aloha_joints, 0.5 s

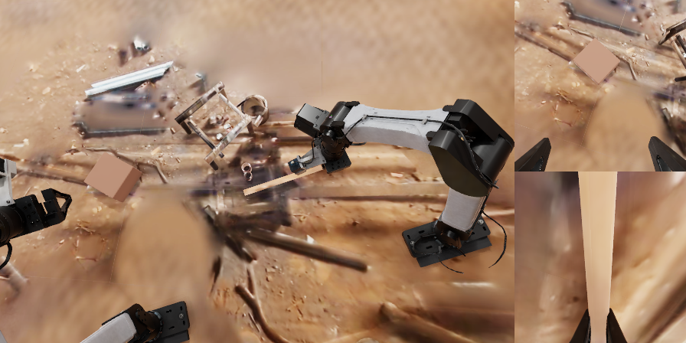R joints 37 109 72 -53 -2 -54, 269 -188 28, -1 3 -100, 100 2 -1, 15. L joints 12 76 97 -82 7 12, 281 439 310, 49 -2 -87, -3 -100 0, 94. Camera 3 -18 855, 35 3 -94, -28 -95 -14
[0.210, 1.334, 1.694, -1.429, 0.121, 0.201, 1.00, 0.645, 1.911, 1.264, -0.917, -0.034, -0.949, 0.16]

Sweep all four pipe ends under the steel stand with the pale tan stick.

[0.210, 1.334, 1.694, -1.429, 0.121, 0.201, 1.00, 0.696, 2.008, 1.398, -1.071, 0.111, -0.927, 0.00]
